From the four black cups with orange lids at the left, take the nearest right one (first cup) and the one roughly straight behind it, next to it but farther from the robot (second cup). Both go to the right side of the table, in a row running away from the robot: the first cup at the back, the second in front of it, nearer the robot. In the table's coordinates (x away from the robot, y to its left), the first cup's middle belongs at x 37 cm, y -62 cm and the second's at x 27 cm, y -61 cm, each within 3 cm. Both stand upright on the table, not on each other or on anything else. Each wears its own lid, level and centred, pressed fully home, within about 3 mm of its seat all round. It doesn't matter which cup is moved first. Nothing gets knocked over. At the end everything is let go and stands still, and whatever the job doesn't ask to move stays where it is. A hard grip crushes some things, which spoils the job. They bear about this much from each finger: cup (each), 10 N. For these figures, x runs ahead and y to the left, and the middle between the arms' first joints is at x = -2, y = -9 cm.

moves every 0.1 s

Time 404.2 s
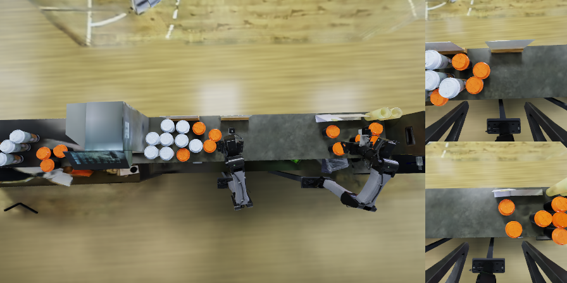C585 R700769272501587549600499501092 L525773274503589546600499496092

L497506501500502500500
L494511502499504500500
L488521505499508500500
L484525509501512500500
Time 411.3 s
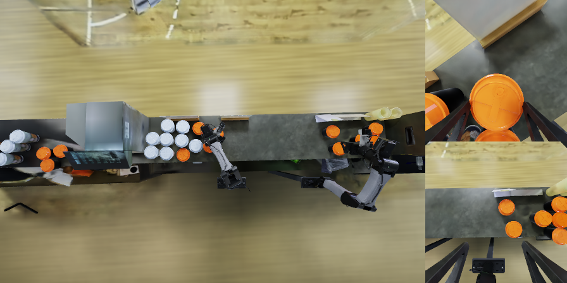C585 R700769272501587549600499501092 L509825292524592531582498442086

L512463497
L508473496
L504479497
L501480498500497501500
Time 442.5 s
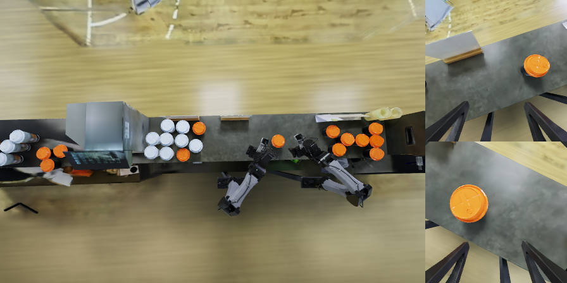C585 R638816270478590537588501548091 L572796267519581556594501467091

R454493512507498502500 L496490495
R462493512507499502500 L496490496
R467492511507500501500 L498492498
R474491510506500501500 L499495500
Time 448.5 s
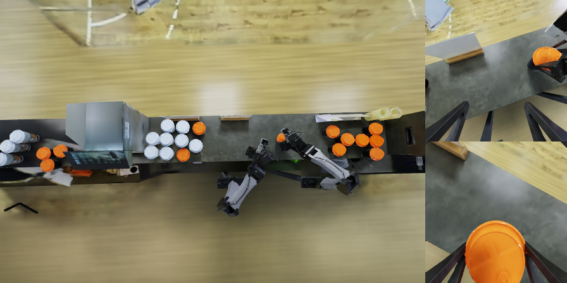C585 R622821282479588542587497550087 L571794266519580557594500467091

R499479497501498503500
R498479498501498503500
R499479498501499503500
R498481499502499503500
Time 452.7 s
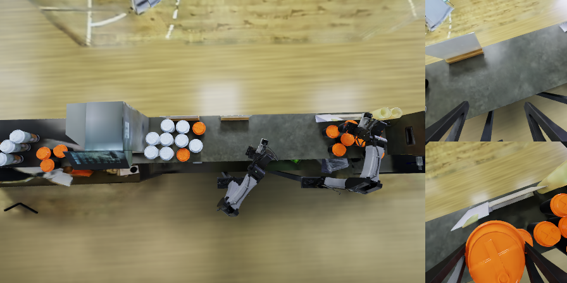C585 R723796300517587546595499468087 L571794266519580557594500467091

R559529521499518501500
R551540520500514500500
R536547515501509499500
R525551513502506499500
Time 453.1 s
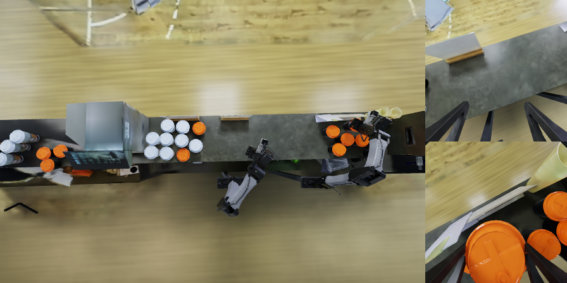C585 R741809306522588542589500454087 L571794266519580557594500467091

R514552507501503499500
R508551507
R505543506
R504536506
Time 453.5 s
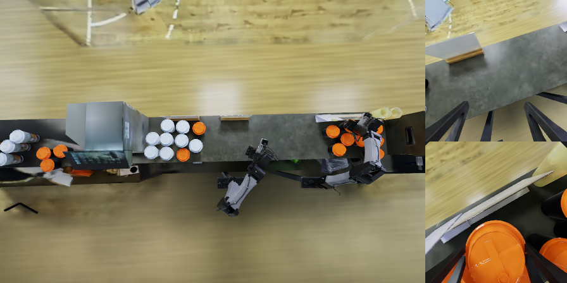C585 R743823306522588541588500453087 L571794266519580557594500467091

R504528505
R503524504
R502518502
R501515500
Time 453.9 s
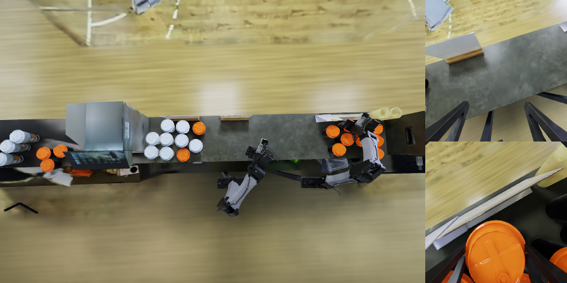C585 R744827308523587544588500453087 L571794266519580557594500467091

R501513499
R500513497
R500514496
R499514496497501501500
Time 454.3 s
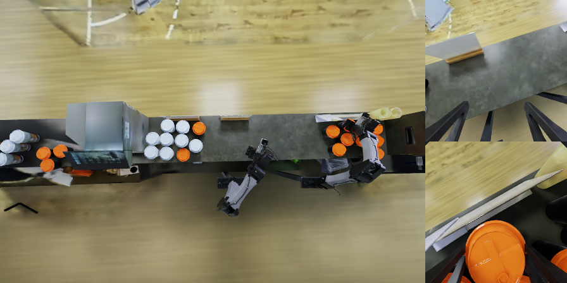C585 R744828308524587544588500453087 L571794266519580557594500467091

R499512496
R500508497
R500503499
hold
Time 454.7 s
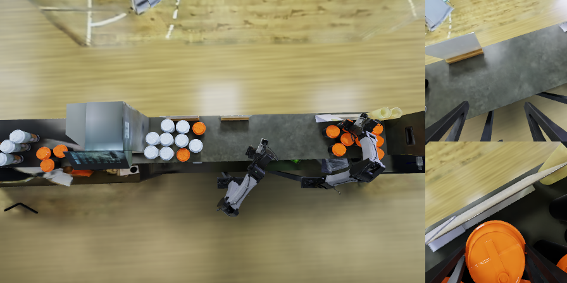C585 R744830308523588543588500453087 L571794266519580557594500467091

hold
R501500499500501500505
R501501499500501500505
hold
hold
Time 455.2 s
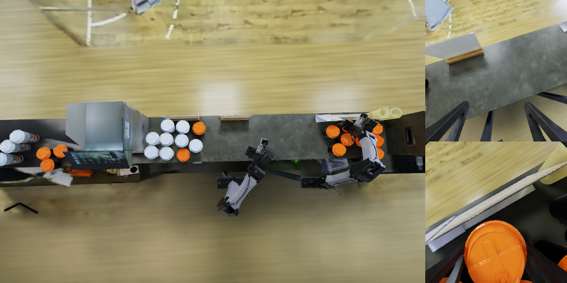C585 R744830308523588543588500452091 L571794266519580557594500467091

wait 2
R499493496
R497486493
R493473487
R490461482
R487445476
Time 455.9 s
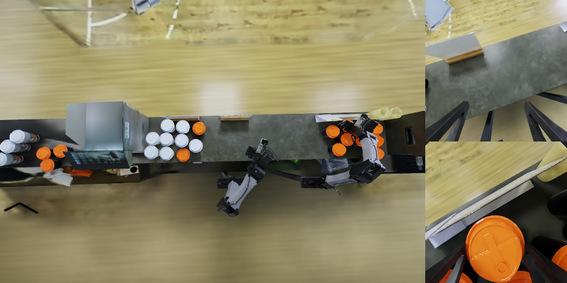C585 R743827305523588541588500452091 L571794266519580557594500467091

R486434474
R486435474
R487439476
R488446479
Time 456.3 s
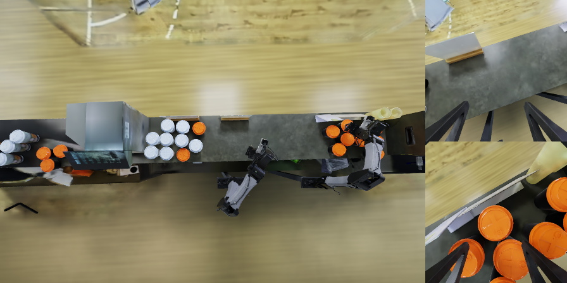C585 R740812299523588542588500452091 L571794266519580557594500467091

R488451479
R489457482
R490461484
R492468488
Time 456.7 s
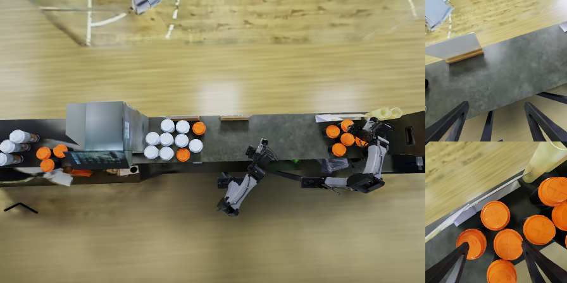C585 R738805296522589541587500451091 L571794266519580557594500467091

R494473491
R495475493
R496475495503499498500
R497475496504499498500
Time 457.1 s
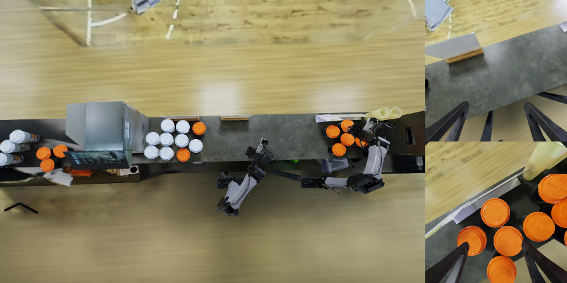C585 R737805294522589539587500451091 L571794266519580557594500467091

R497474497504499497500
R497477498504499498500
R498485499
R498497499
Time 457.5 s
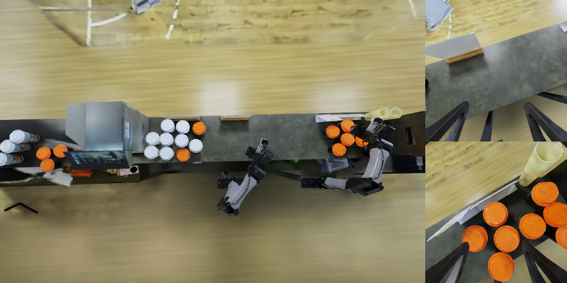C585 R737798294524587543587500451091 L571794266519580557594500467091

R498504499
R498505500
R499504501
R499504501
R500504501
R500504501
R500504501
R499504501
R499504501
R500503501
R500503500
R500503501
R499503501
R500503501
R500503500
R500503500
R500503501
R500503500
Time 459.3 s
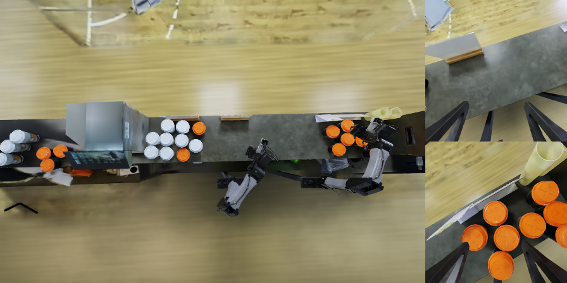C585 R737798294524587543587500452091 L571793266519580557594500467091

R500502500
hold
hold
hold
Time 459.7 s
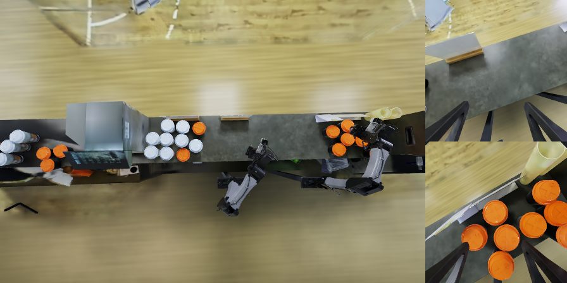C585 R737799293523588542588500452091 L571793266519580557594500467091

hold
hold
hold
hold
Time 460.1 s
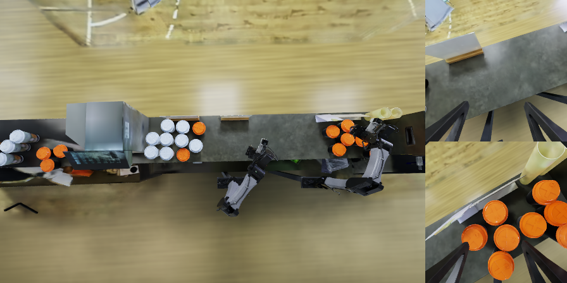C585 R737799293523588542588500452091 L571793266519580557594500467091

done
